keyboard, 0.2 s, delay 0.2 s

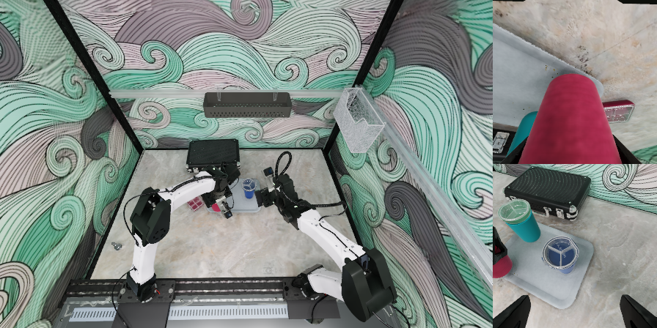R 86 716 466, -34 58 74, 91 0 42, 88. L -133 809 473, -18 95 26, -83 -1 -55, 74. Camera 898, 1 77 64, 100 -1 0

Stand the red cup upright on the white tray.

L> d2 f3 w3 i1 e1 j1 x7
